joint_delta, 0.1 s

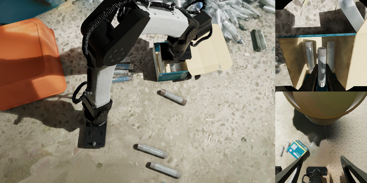R joints -12 78 97 -84 -6 -12, 277 -273 307, 44 0 -90, 1 -100 0, 94. L joints 37 105 68 -47 -9 -59, 262 456 45, -1 19 -98, 99 11 1, 19. Camera 145 1 750, -1 42 -91, 100 3 0

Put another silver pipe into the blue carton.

L506511488521475493487
